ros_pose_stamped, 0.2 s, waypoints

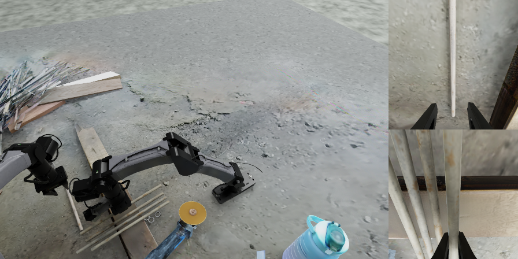R 128 42 94, 0 -1 -100, 100 8 0, 12. L 316 230 105, -2 0 -100, 10 -100 0, 40. Camera -294 -22 902, 58 -34 -74, -51 -86 0
right_pose: {position: {x: 0.1276, y: 0.0418, z: 0.0939}, orientation: {x: 0.679, y: 0.734, z: -0.004, w: 0.004}}
right_gripper: {position: 0.0125}
left_pose: {position: {x: 0.3164, y: 0.2303, z: 0.1048}, orientation: {x: -0.999, y: -0.048, z: 0.011, w: 0.002}}
left_gripper: {position: 0.0396}

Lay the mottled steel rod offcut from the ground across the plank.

right_pose: {position: {x: 0.1260, y: 0.0472, z: 0.0869}, orientation: {x: 0.679, y: 0.734, z: 0.008, w: -0.002}}
right_gripper: {position: 0.0000}
left_pose: {position: {x: 0.3163, y: 0.2303, z: 0.1049}, orientation: {x: -0.999, y: -0.047, z: 0.011, w: 0.002}}
left_gripper: {position: 0.0403}
